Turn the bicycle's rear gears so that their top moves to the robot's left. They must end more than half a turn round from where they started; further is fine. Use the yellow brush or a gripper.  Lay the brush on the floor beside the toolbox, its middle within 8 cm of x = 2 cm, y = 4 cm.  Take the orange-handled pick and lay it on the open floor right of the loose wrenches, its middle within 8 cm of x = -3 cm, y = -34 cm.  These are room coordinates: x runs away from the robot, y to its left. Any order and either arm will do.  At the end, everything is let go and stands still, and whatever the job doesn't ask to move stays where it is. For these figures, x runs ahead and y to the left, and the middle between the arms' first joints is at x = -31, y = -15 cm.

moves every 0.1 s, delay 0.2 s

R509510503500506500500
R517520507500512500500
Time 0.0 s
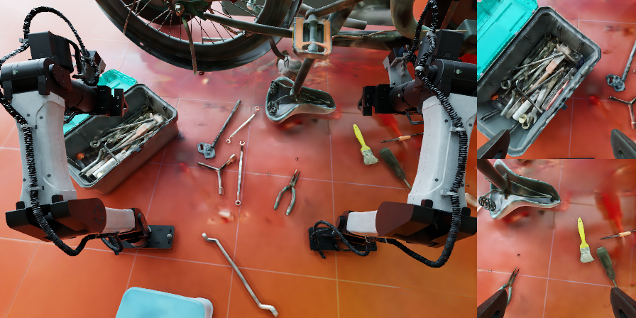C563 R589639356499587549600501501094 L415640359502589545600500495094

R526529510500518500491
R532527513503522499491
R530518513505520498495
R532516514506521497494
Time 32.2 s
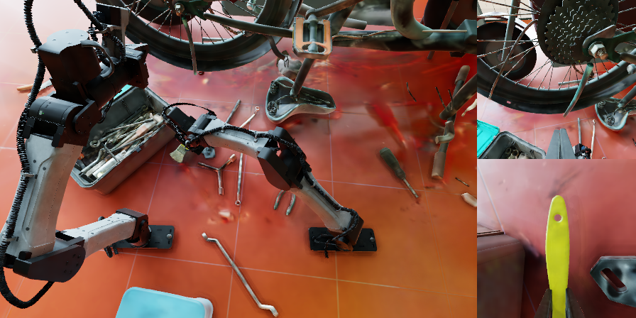C563 R454706373471585544575548455012 L451600370532522592594500467000

R499518505502502499490 L503475500512499496500
R499519505502502499490 L503475500512499496500
R500521505502502499490 L503477500512499496500
R500520505502502499490 L501480500510499497500
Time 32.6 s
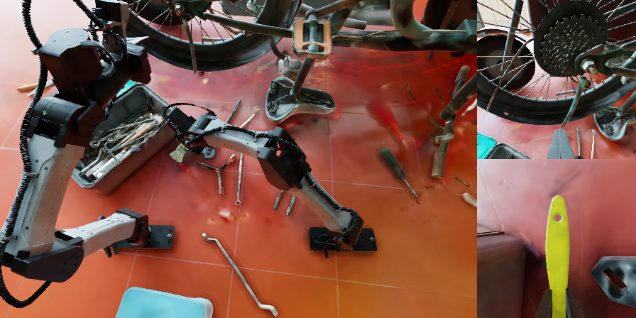C563 R454706373471585544575549455012 L453596371534515593594500466000

R500520505502502499490 L499482499508499497500
R502521505501502498490 L498483498508499497500
R502521504501502498490 L498484498507499498500
R502521504501502498519 L498485498507499498500
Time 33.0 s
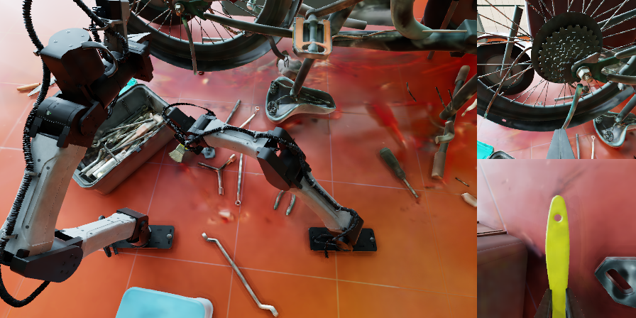C563 R453706373470584544574550455012 L454595372534512593594500465000

R502521504501502498519 L498486498506499498500
R503519503501502498516 L498488498505499498500
R503513502 L498491498504499499500
R502506501 L498495498
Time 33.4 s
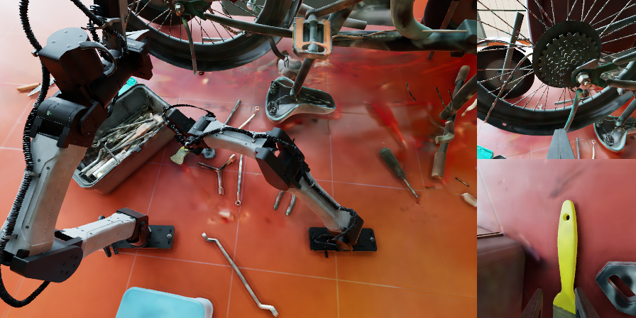C563 R453710374471584545574549455030 L453593372534508594594500466000

hold
hold
L500503501
L501503501
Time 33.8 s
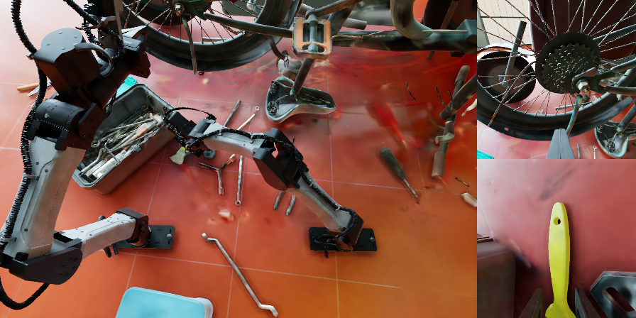C563 R454711374472584546574549454030 L453591371534505594594500466000

L501502501
L500502500
L500501500
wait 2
R501488499 L506494506
R501477498 L512486512499502500500
R505463495 L521472522499503500500
R508450491 L526465529499504500500
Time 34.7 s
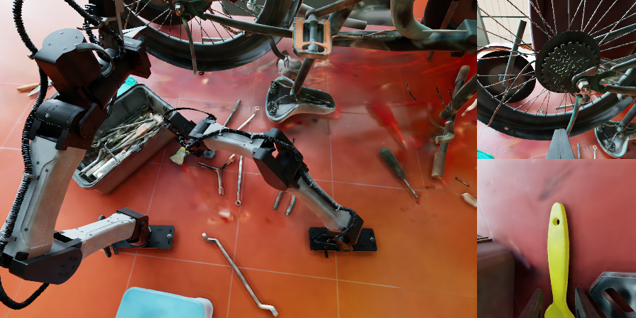C563 R454712374473584546574549454030 L454590372534505594594500466000

R518446485500500501514 L527473529498503500500
R527442479501500502514 L526486527496503501500
R536447475501500502507 L525496526495502502500
R524458484502500503500 L516501518495501502500
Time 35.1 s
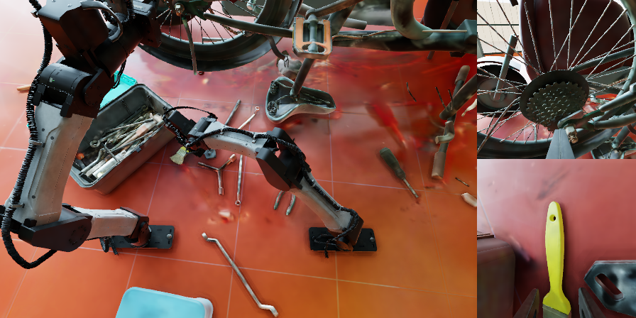C563 R458706370475586544576546454043 L464577381539502592592500461000

R521464487503500504513 L514508517496500501500
R522467486503501505513 L514512517496499501500
R530466481503501504507 L519511521497499501500
R519462487504500507500 L516508520
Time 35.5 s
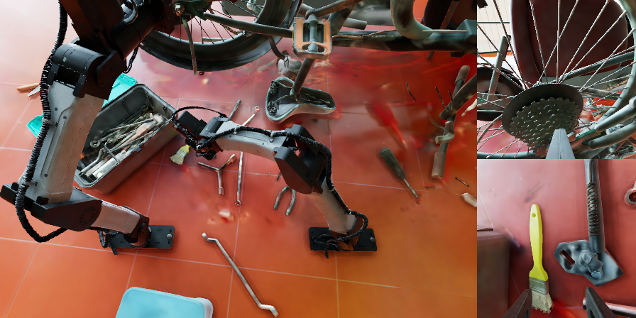C563 R469701363477587543577543453056 L469578386540504592592500460000

R517458489505500508514 L510503518
R520461487504500508514 L504496516
R529464482503500506507 L504491516
R521467487503500506500 L503493515
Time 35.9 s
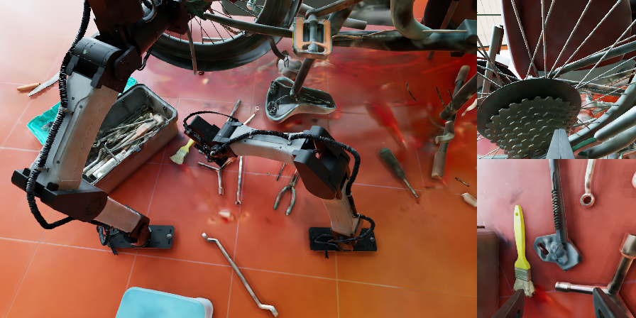C563 R478696356477587543577544453069 L474582391540508591592501460000

R520466487503500506513 L500498515
R523468484503500505514 L497500515
R531469479503501504507 L496500516
R523470484503501504500 L496500515
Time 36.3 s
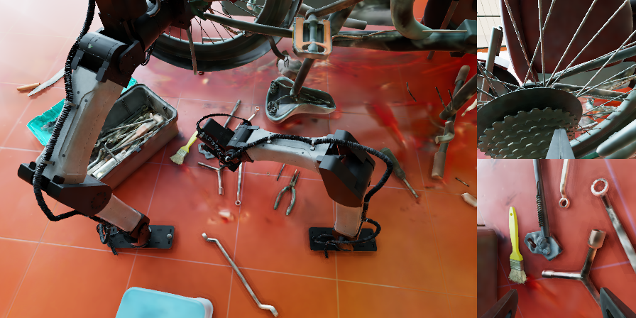C563 R486691351476587544576545453082 L474581393540508592592501460000

R525471485502501504511 L492500515
R531475482501501502511 L487500515
R536478479501500501507 L485501515
R526480485 L480504515
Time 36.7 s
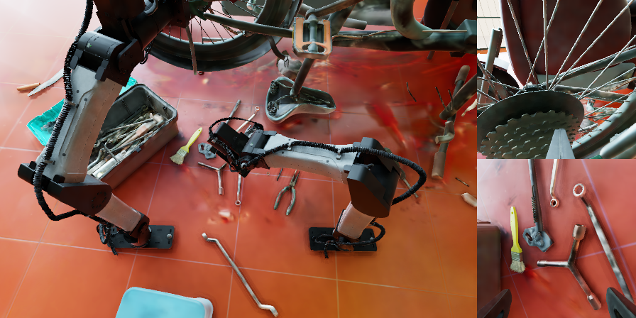C563 R493686345473585545574548454092 L474580394541506591591500459000

R515484492 L479507513
R509491496 L476511515
R508493497 L473513516498498501500
R508493497 L474519516498497501500
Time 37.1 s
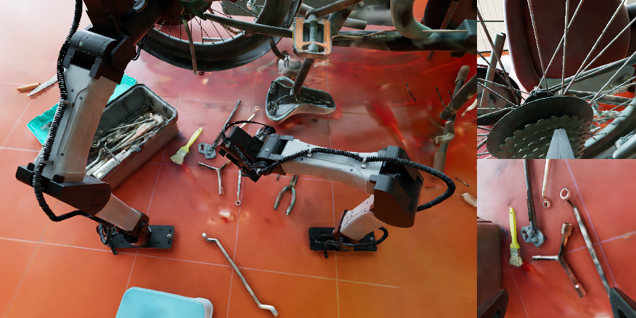C563 R498682342471584546574550455093 L469579395542504591591500458000

R507492497 L477523517
R506492497 L485527517
R504493498 L492530516
R502496499 L499531516
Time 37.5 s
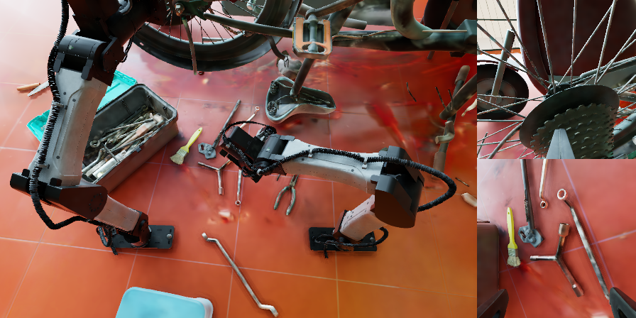C563 R499682341472584546574549455093 L460583397538505592592500462000

L504531515
L511531514499503500500
L516531514498504500500
L524527511499504500500
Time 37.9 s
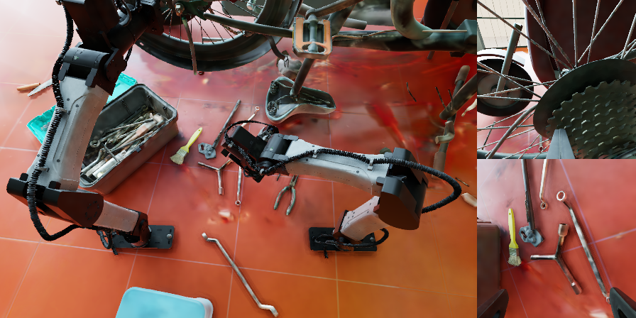C563 R500681341472584546574549455093 L457590398535505594594500465000

L531520507500505500500
L528523497501506500500
L524525487503507499500
L518516484505507498500
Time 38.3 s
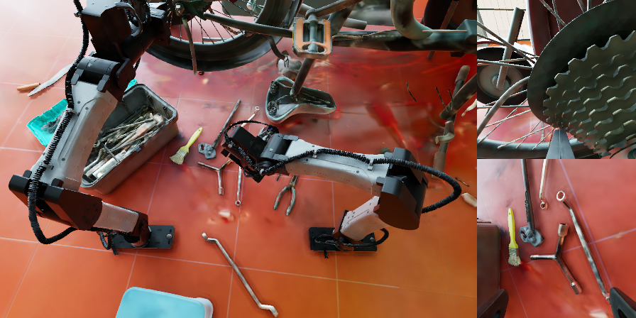C563 R500681341472584546574549455093 L460600400533511594594500467000

L494495476506504497500
L478475472509503497500
L475466465508503497531
L476467463506503498531
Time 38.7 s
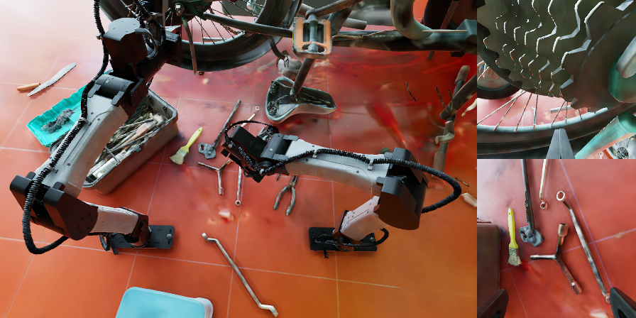C563 R500681341472584546574549455093 L462608395537512592593500463000

L486474466502504499520
L492482467498504500538
L495484470496504501537
L497481471496504501520
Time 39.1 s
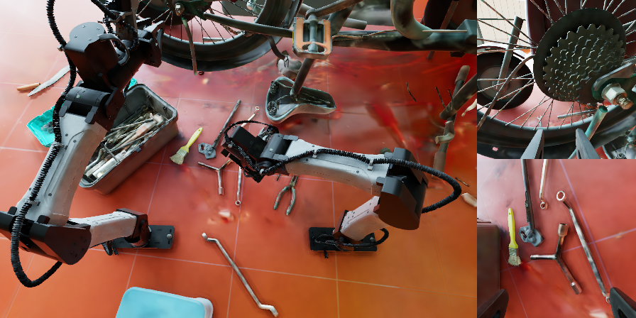C563 R500681341472584546574549455093 L454598385536503593593500464047

L496481473497503501500
L496485476498503501527
L497490480497502501527
L498492483497502501514
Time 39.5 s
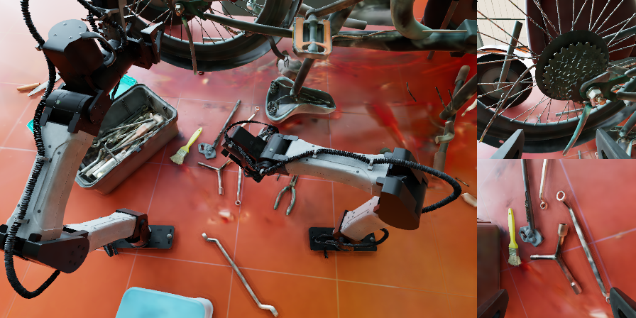C563 R500681341472584546574549455093 L453591378537503593593500462079

L499492485497502501500
L499492486
L499491486
L498491486
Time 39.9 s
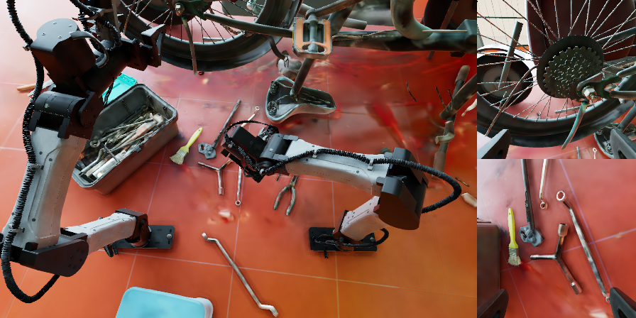C563 R500681341472584546574549455093 L452590375537505593593500463093

L498490485
L499491487
L500493489
L500495491
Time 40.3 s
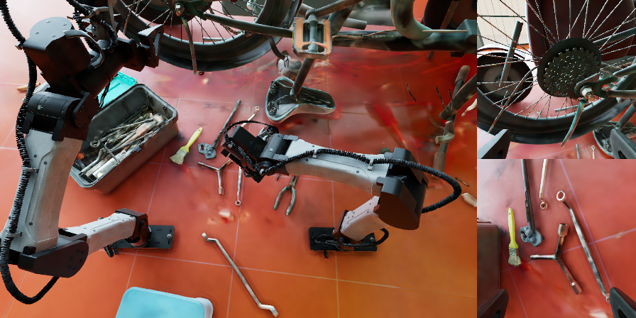C563 R500681341472584546574549455093 L451588373537506593593500463093

L500496493
L500496493
L500495493
L500495494
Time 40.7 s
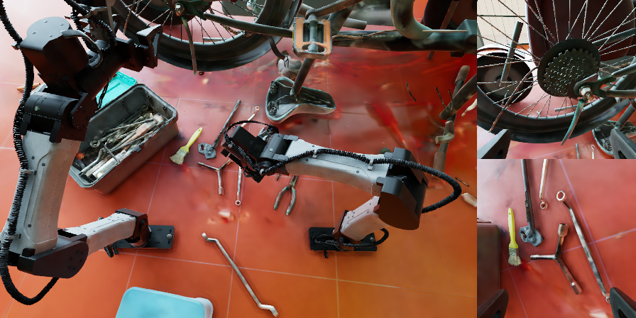C563 R500681341472584546574549455093 L451588372538507592593500462093

L500497495
L500499497
hold
hold
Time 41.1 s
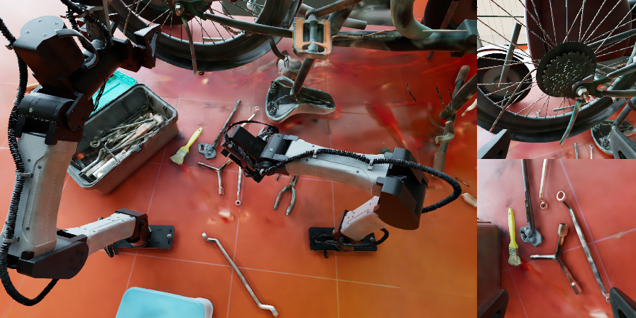C563 R500681341472584546574549455093 L451587370539506592592499461093

hold
hold
hold
hold
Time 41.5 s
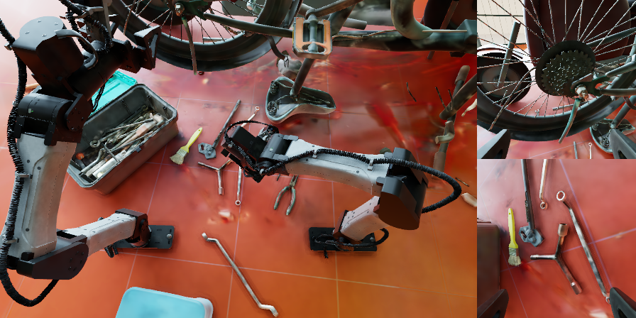C563 R500681341472584546574549455093 L451587370539507592592499461093

hold
hold
hold
hold
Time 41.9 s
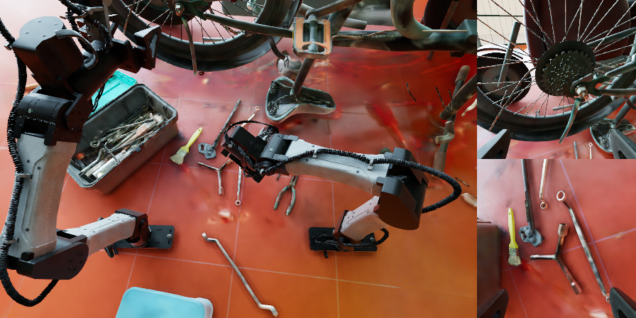C563 R500681341472584546574549455093 L451587370539507592592500461093

hold
hold
hold
hold
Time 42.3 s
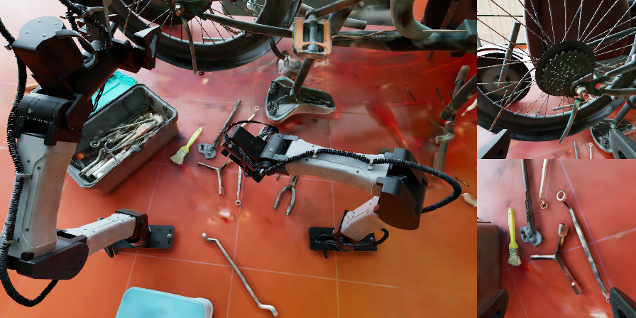C563 R500681341472584546574549455093 L451587370539507592592500461093

hold
hold
hold
hold
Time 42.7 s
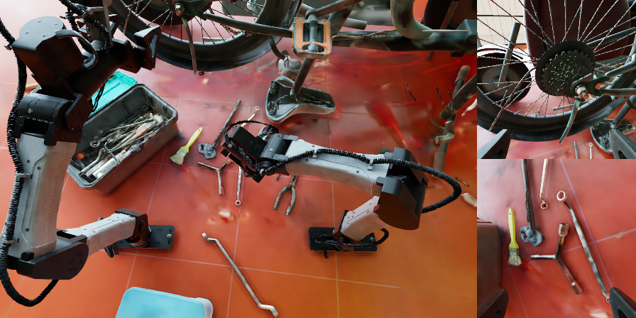C563 R500681341472584546574549455093 L451587370539507592592500461093

done
